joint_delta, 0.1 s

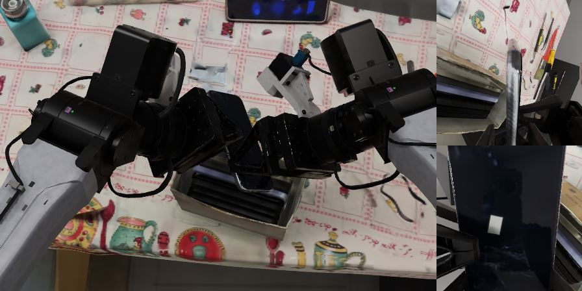R joints 20 85 63 -53 -49 13, 235 -8 166, -10 76 -64, 20 -61 -77, 68. L joints -24 76 63 -48 28 -52, 263 30 183, 21 -60 -77, 27 -72 63, 32. Camera 2 -2 861, 35 5 -94, 2 -100 -5

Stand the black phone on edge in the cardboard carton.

R500500500500500500460 L498502502499494496494
